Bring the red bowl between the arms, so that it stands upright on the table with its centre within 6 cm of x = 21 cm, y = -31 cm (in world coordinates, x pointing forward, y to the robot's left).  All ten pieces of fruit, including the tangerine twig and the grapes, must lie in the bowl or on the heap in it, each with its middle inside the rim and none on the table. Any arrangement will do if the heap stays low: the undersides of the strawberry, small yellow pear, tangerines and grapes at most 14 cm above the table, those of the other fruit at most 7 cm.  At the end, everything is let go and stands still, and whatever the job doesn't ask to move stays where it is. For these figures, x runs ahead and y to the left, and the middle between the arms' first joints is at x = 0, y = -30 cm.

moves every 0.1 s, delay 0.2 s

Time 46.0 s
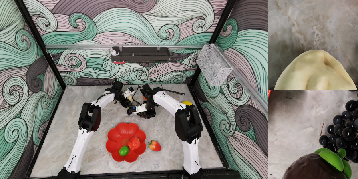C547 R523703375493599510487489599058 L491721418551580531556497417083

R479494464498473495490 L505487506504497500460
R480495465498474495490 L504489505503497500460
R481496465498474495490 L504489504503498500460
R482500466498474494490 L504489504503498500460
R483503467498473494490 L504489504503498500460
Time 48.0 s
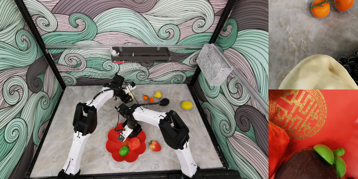C547 R497717351496600502421496562075 L493700411550580533557499418062

R512472495499499496500 L501486499
R512470496499500496500 L501490499
R518463501498493495519 L501497500
R528461503496485493519 L500503500
R538463507494479491510 L500505500
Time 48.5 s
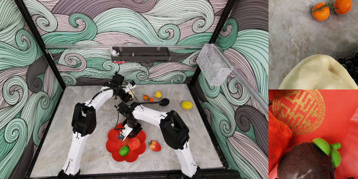C547 R497713351497600501421497561080 L493696410550579536558500419062

R548470510492476490500 L500504500
R554482508490474488500 L500503501
R542493499491481488500 L501502501
R529501492492487489500 L501502501
R519504489494492491500 L501502501
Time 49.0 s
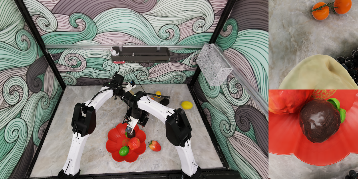C547 R506700359501600498410501543094 L493696410549579536558500419062

R514502490495495493500 L501502501
R512501492497497494500 L501502501
R512501493497498494500 L501502501
R510501494497498495500 L501502501
R507501495498499497500 L501502501
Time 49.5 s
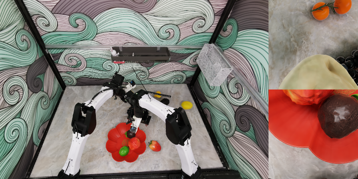C547 R510701358506600495407507536094 L493696410549579536558500419062

R504501497 L501502501
R502501499 L500502501
R501501499 L500502501
L500502501
L500502501
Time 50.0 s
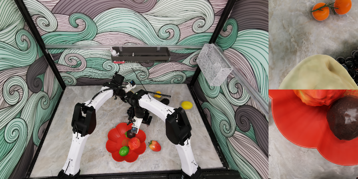C547 R512701357509599493407511535094 L493696410550579536558500419062

hold
L500502501
hold
hold
hold
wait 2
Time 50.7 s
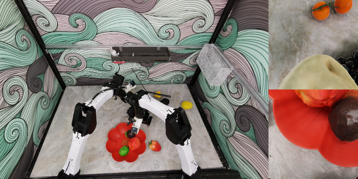C547 R512701357510599493407512535094 L493696410549579536558500419062

hold
hold
R509498510502504500485
R517497519505509500485
R525496528507513499492
R530495535509517499500
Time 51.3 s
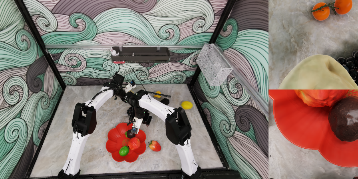C547 R513701357510599493407512535084 L493696410549579536558500419062

R531492537510518499500
R528491538511519499500
R527490539512519500500 L498501487
R526489541513520500500 L495503474
R527491541513520499500 L493502461
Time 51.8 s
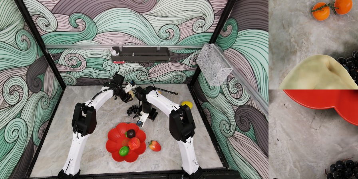C547 R525701368510599497415510551079 L493697410550579536558500419062

R528492541512520499500 L496486459504500498490
R528494541512520499500 L499474464508500496490
R529495541511521499500 L498473467509499496490
R529494541512521499500 L496480467508498497490
R529494541512521499500 L495487465506498498490
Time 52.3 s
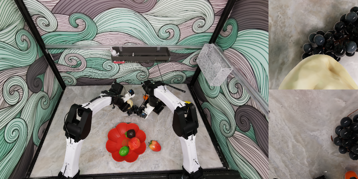C547 R536698381512599506427504568079 L491703393549582530557497418062

R529494540512521499500 L494490463505498499490
R530494541512521499500 L494490463505498498490
R530493541512521499500 L493490463505497498490
R531493540512521499500 L493490463505497498490
R531493539511521499500 L493491463505497498490
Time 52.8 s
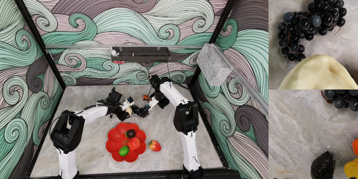C547 R547697395515598514444497583079 L489703376549581532556498417062

R532494536510521498500 L493492462504497498490
R523496525507516499500 L492494462504497498490
R514498512504511499500 L492496462503497499490
R506498503502507499500 L491499462503497499490
R502497503503506500500 L491502462503497499490
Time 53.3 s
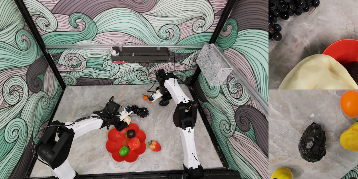C547 R557696408519596521460488591079 L487703359550580533556499417062

R501497505503505500500 L490510465503497499490
R501497505503505500500 L491516468503497499490
R501497505503504500500 L494523480503496499490
R500499503502503500500 L496528490503496498490
R500501502 L499523500504496498490
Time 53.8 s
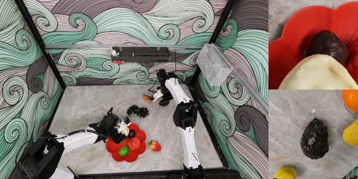C547 R559695408520596521464487593079 L484708343549581532555499417062

R500501502 L499522503503497498490
R499501502 L500512503503498498490
L499505502503498499490
L498500501503498499519
L497498501502498499519
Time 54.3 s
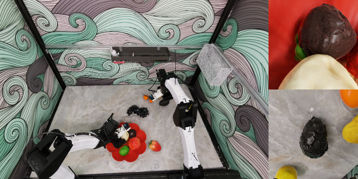C547 R559695409521595521467486593079 L484717342549580534557500418062

L497499499501498500517
L496500498
L495485498
L495471497
L488459498501498500514
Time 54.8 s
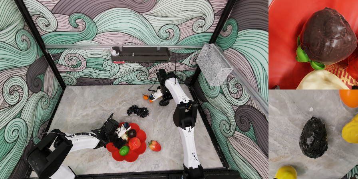C547 R559695409521595522467486593079 L485716342550579535557500418080

L481453499502498500514
L476466496500499501508
L467478494498499503500
L463485492497501503500
L459487491497501503500
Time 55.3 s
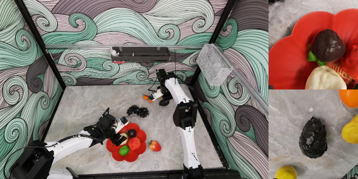C547 R559695409521595522467486593079 L481701343551577539558502419093

L459485492499502502500
L460487491499504502500
L461489490499504502500
L462490490499505501500
L463490489499505501500
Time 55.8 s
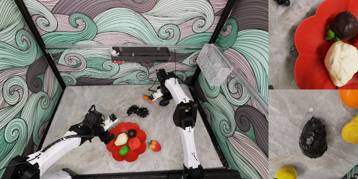C547 R559695409521595522467486593079 L465695343548578539561502421093

L463489490499506500500
L464488489500506500500
L468489488500506500500
L474490487500507500500
L480491487500507499500
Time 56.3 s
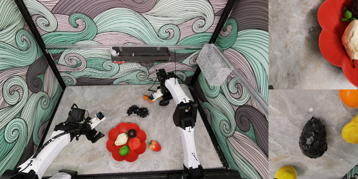C547 R559695409521595522467486593079 L448692344546579539562502422093

L489494488500506499500
L492496488499506499500
L493496489499505499500
L491495492499503498500
L493496492499503498500
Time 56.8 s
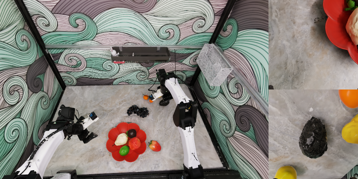C547 R559695409521595522467486593079 L440690342547580538560503420093

L494497492499503498500
L495496492499503498500
L494496493499502498500
L496497493499502498500
L499498492499502498500
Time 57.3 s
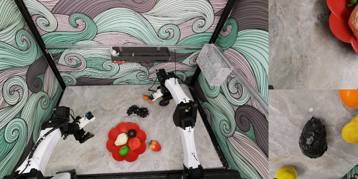C547 R559695409521595522467486593079 L436688342547580538559504420093

L502498492499502498500
L503498493499502498500
L503498493
L502498494
L502498495
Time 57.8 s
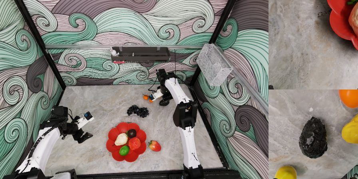C547 R559695409521595522466486593079 L435688342547580537558503419093

L501498496
L501498498
L500498499
hold
hold
